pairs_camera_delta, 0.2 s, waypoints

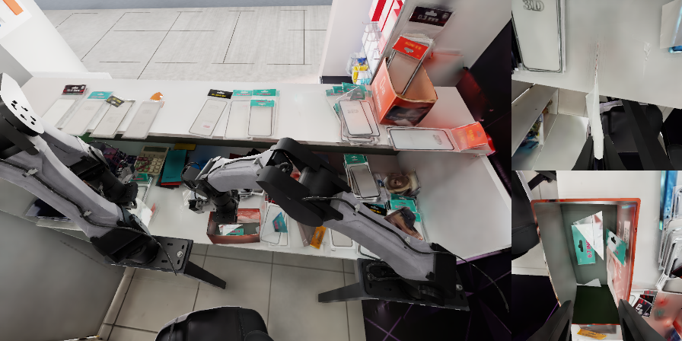R -82 149 719, 9 55 83, 7 -84 54, 45. L -410 117 721, 6 59 81, 99 -11 0, 9. Camera 474, -6 -53 -84

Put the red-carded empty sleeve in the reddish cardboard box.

R: position x=+28 y=-7 z=-4 rotation rx=+0.3 ry=+4.7 rz=+7.1 grip=+1 | L: position x=+31 y=+2 z=-15 rotation rx=-2.5 ry=+4.0 rz=+6.4 grip=-9
